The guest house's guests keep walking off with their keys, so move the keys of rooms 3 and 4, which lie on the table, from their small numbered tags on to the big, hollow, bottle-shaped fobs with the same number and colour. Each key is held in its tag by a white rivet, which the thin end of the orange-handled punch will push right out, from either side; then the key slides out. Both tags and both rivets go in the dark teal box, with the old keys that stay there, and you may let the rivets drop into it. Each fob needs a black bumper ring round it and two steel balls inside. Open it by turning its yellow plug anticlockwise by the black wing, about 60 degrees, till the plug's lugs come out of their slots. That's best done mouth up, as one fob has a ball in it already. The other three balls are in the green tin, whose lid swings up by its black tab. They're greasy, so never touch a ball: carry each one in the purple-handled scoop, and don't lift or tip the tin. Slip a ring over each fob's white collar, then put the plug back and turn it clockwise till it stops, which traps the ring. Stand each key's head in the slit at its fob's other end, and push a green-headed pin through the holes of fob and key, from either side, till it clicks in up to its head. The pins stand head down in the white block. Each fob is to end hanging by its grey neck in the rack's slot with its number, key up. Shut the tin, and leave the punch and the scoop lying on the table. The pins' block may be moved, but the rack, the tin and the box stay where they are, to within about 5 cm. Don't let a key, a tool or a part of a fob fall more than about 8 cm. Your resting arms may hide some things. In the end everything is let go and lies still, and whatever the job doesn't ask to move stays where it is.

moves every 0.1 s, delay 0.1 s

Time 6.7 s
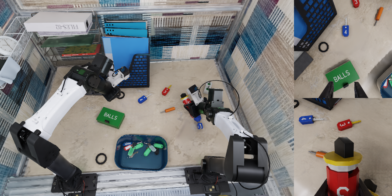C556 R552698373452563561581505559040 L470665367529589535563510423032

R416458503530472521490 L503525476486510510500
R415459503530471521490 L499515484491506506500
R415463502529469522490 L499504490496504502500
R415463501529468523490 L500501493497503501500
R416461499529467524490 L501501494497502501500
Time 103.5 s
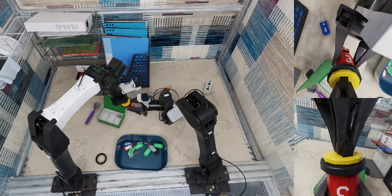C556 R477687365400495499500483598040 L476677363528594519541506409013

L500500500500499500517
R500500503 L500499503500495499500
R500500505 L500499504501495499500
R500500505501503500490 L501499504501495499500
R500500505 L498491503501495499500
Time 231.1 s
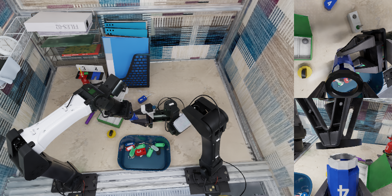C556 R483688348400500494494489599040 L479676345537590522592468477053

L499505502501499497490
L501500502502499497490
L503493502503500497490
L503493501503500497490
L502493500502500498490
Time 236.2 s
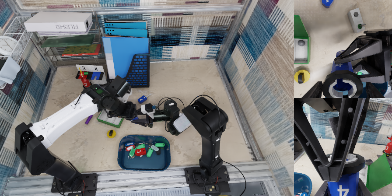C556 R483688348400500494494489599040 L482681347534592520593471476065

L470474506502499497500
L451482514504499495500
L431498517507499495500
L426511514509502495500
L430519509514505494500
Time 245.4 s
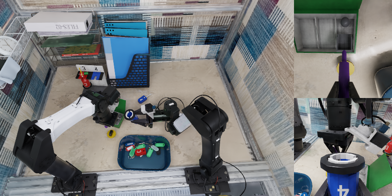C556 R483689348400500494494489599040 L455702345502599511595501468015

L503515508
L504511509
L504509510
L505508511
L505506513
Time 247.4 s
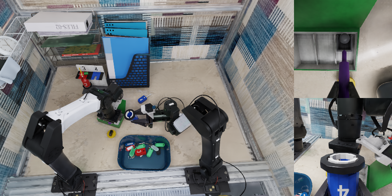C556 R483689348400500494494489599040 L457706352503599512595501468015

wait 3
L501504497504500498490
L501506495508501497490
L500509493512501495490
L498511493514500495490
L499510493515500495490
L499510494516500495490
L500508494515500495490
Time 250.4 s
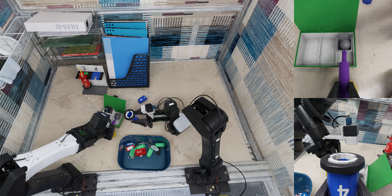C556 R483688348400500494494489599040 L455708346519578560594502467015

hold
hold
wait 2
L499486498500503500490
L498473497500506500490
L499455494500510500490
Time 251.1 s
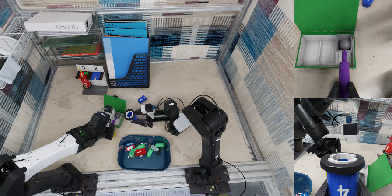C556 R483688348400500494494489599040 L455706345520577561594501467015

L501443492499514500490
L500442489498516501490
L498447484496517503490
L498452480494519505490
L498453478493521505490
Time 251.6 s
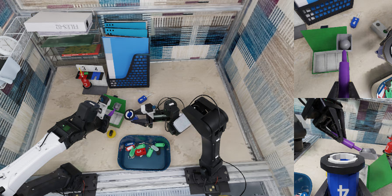C556 R483688348400500494494489599040 L456684346529572563590500457015

L498455474494527505490
L498461471494533505490
L501489466493540506490
L505514462492545505490
L513528468491539506490
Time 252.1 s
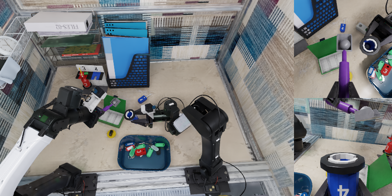C556 R483688348400500494494489599040 L454664341543574551573505432015

L521528477491531506490
L520518486493520503490
L514509489495513500490
L506503491496507499490
L505502492497506498490
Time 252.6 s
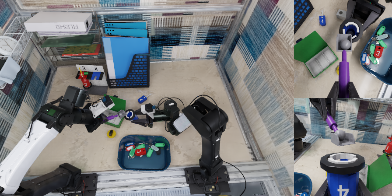C556 R483688348400500494494489599040 L458671337548581534553504415015

L505502492496505498490
L505502492496505498490
L504502493496504498490
L502501495497503499490
L501501498
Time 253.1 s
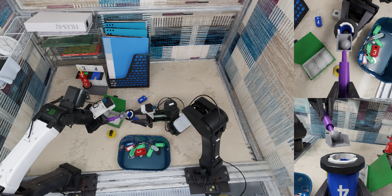C556 R483688348400500494494489599040 L459672335550581531550502414015

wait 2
L500498501
L500498501
L500498501
L499498501
L499498501
L499498501
L500498501
L500498501
L500498501
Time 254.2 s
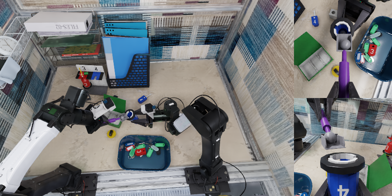C556 R483688348400500494494489599040 L459672334551581528548500412015

hold
hold
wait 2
L499500502499499503490
L499500503498499505490
L499501503497499507490
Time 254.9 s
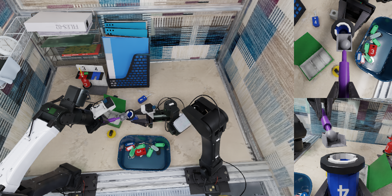C556 R483688348400500494494489599040 L459671335551581529548501413015

L500503501496499509490
L500503499495499509490
L500503499495499508490
L498502498495499508490
L498502498496499507490
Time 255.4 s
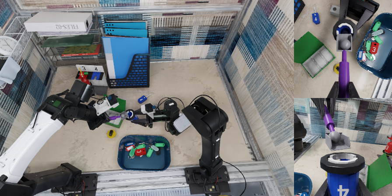C556 R483688348400500494494489599040 L460670336544586526548502412015

L498502497496499507490
L498502497496498506490
L499502498496498506490
L499502498496499506490
L499502498496499506490
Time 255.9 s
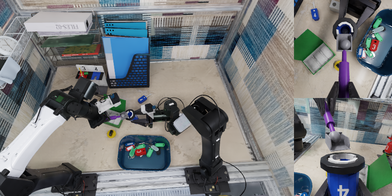C556 R483688348400500494494489599040 L460669336539589523548502412015

L498502498496499506490
L498502498496499506490
L498501498496499506490
L499501497496499507490
L499502497496499507490
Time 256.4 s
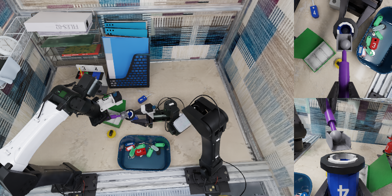C556 R483688348400500494494489599040 L461668337535592521548502412015

L499502497496499507490
L498503497496499507490
L497503497496499506490
L497504497497499505490
L496505497497499504490
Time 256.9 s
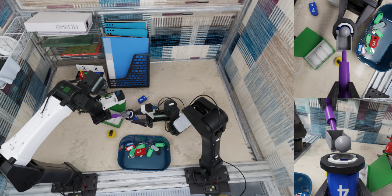C556 R483688348400500494494489599040 L462666337530594518548502412015

L497505497498499503490
L497505497498499503490
L498505497498499502490
L498504498
L499504499
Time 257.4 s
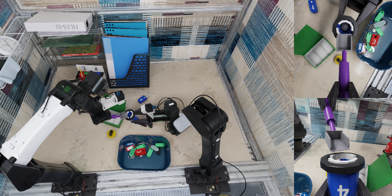C556 R483689348400500494494489599040 L461667336528594517548502413015

L499503499
L499502499
L499502499
L500502499
L500502499
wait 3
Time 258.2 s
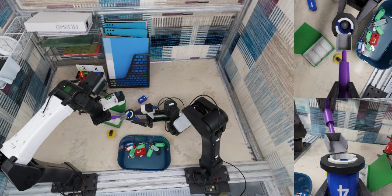C556 R483689348400500494494489599040 L461668336527595516549501413015

hold
L489495496502500496490
L479490492504500493490
L459494497505496489490
L446498505505494486490
L438509514505492485490
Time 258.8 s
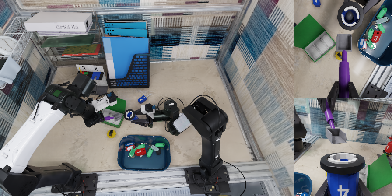C556 R483689348400500494494489599040 L451668335531593520555500417015

L441515519506494484490
L445520523512494483490
L449520526519494484490
L459529532525492486490
L468535539529490489490
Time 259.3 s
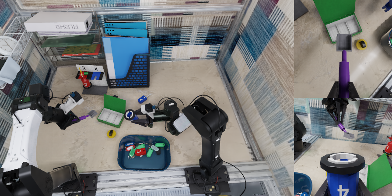C556 R483689348400500494494489599040 L424678339538588530574491433015

L484543544531489491490
L493545550532487493490
L500544554532486493490
L501539558533484492490
L501527555531488492490
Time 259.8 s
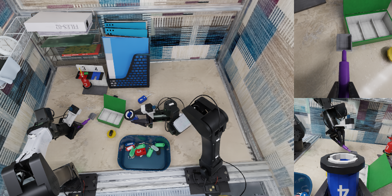C556 R483689348400500494494489599040 L418709347539574555586494449015

L499519551529490493490
L497507542525494496490
L495503529518495499490
L492501518511496501490
L493503511507497502490
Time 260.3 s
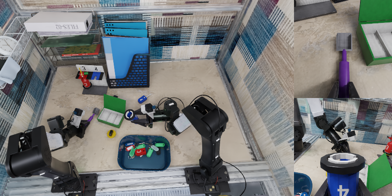C556 R483689348400500494494489599040 L420721358539556573589497455015

L495502507504498502490
L496502502502498502490
L497503500
L497503500
L497503500
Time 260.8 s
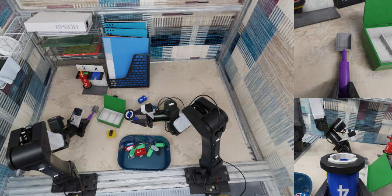C556 R483689348400500494494489599040 L419721361537553576590500456015

L497503500
L497503500
L498503499
L498503499
L499503499
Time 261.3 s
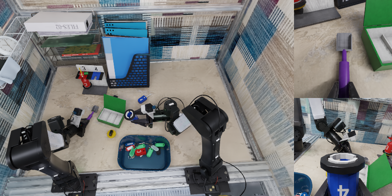C556 R483689348400500494494489599040 L419720361537552577590501456015

L499503499
L499503499498499500521
L499503498498499500521
L499502498499499500517
L501498500
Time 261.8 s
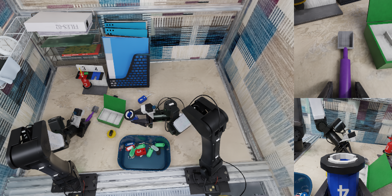C556 R483689348400500494494489599040 L418722360535554576591501458034

L502498500
L501498500
L498487494
L494476488
L492455488
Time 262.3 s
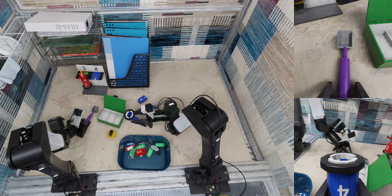C556 R483689348400500494494489599040 L418722360535555576591501458035

L492440492
L500429498496503496500
L507425500491502492500
L516438505481496484500
L522452510471490476500
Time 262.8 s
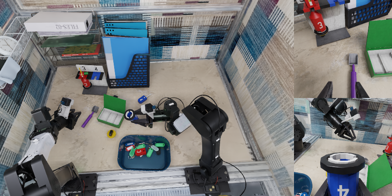C556 R483689348400500494494489599040 L413693361532552579592503461035

L525471517465485473500
L521481523462479473500
L521489525462475476500
L523490527463473478500
L527491529465470482500
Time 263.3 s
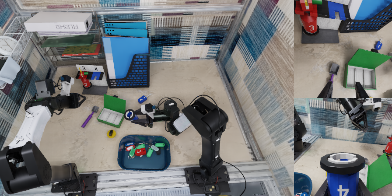C556 R483689348400500494494489599040 L421682371539567563592467479035

L530493529465468484500
L535496527466465488500
L537499525467463490500
L541503520468461494500
L543506517469459496500
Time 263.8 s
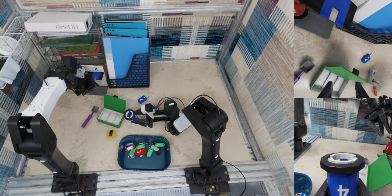C556 R483689348400500494494489599040 L438680386534584542581451532035

L547512511472457500500
L550516505474455503500
L552523497477454506500
L552527493479452508500
L532538491485462508500
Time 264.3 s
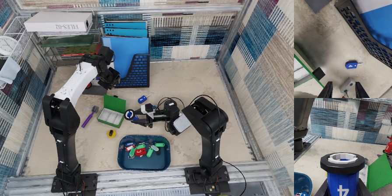C556 R483689348400500494494489599040 L464686393520595525555468577035

L513545491490472507500
L495543493495481505500
L490536502499488504500
L491509497503493501500
L489486487505496500500
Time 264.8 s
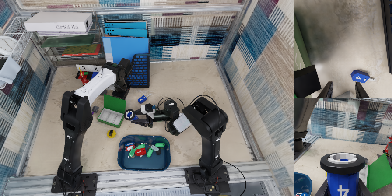C556 R483689348400500494494489599040 L471704387507599514535484592035

L487474478505497500500
L486466475505498499500
L486471475505498499500
L486481471503499500500
L486491469
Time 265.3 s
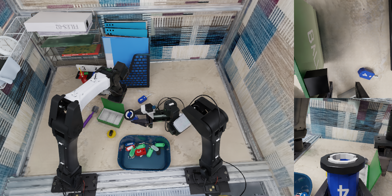C556 R483689348400500494494489599040 L466700378508598517532482593035

L488495470
L490499474503500500500
L492501477504500500500
L493505481504500500500
L494508483504500500500
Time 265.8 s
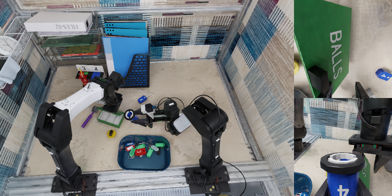C556 R483689348400500494494489599040 L462703365507599515532483593035

L495511488504500499500
L497512491504500499500
L499511496505500499500
L501510499505500499500
L502509503505500499500
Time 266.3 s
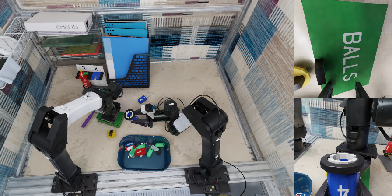C556 R483689348400500494494489599040 L459712358506599514532484593035

L502509505505500499500
L502506506505500499500
L501509504503500500500
L502508504
L502509504
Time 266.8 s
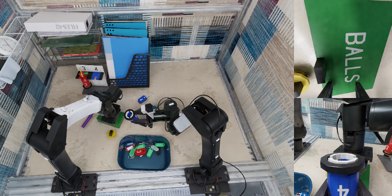C556 R483689348400500494494489599040 L459714358507598517532482593035

L502509504
L502509504
L501509504
L501509504
L501509504
L502509504
L501494504
L501480504
L494467489501510503500
L487456475501521505500
L477457455500533508500
L471462443498542510500
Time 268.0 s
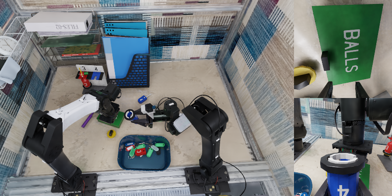C556 R483689348400500494494489599040 L458706355508598518540480590035

L470478439496547512500
L473487442494550513500
L481495455494551512500
L488498466494552510500
L498505482494552509500
